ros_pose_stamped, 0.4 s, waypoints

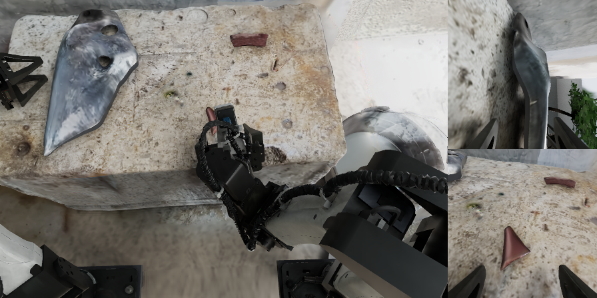R 282 -37 34, 87 13 -47, 17 -98 5, 78. L 429 351 47, 59 -76 -29, 5 -33 94, 59. Camera 40 -20 617, 34 -2 -94, -3 -100 1
right_pose: {position: {x: 0.2823, y: -0.0366, z: 0.0339}, orientation: {x: -0.853, y: -0.088, z: -0.514, w: 0.022}}
right_gripper: {position: 0.0776}
left_pose: {position: {x: 0.4294, y: 0.3512, z: 0.0475}, orientation: {x: 0.778, y: 0.197, z: 0.239, w: 0.547}}
left_gripper: {position: 0.0587}

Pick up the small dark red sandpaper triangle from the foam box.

right_pose: {position: {x: 0.3156, y: -0.0202, z: 0.0172}, orientation: {x: -0.844, y: -0.082, z: -0.528, w: 0.050}}
right_gripper: {position: 0.0773}
left_pose: {position: {x: 0.4423, y: 0.2997, z: 0.0447}, orientation: {x: 0.790, y: 0.141, z: 0.212, w: 0.557}}
left_gripper: {position: 0.0580}
